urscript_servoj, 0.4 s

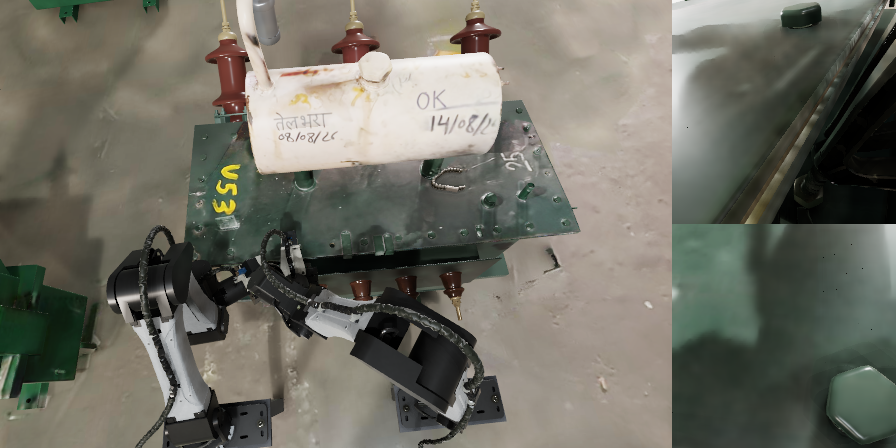R joints 54 112 54 2 27 43, 312 69 -39, 67 14 -73, 8 -99 -11, 15. L joints 4 137 27 81 63 32, 327 103 -70, 46 -86 -22, -89 -45 -9, 9. Camera 58 -22 803, 38 -2 -92, -10 -100 -1
servoj([0.9448, 1.9514, 0.9437, 0.0354, 0.4792, 0.7578]) # right
rq_move(213) # right
servoj([0.0671, 2.3996, 0.4777, 1.4121, 1.1048, 0.5571]) # left
rq_move(230) # left

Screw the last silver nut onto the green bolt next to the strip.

servoj([0.9569, 1.9806, 0.9644, 0.0409, 0.5357, 0.7489]) # right
rq_move(255) # right
